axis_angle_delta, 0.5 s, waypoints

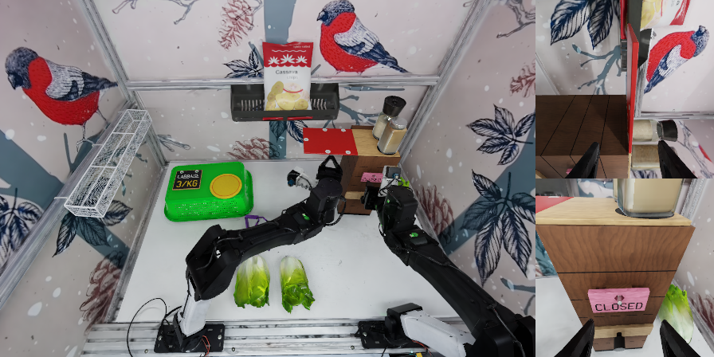R 371 -291 264, 95 -17 -25, -17 -99 3, 61. L 398 -126 332, 96 -26 0, 0 0 100, 51. Camera -130 67 884, 66 0 -75, -2 -100 -1

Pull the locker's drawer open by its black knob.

right position: -1.0 1.0 -5.5; rotation: 0.21 -0.87 -0.45 6.4; gripper: 6.1
left position: 0.0 0.1 0.1; rotation: -0.51 -0.13 -0.85 0.8; gripper: 5.2
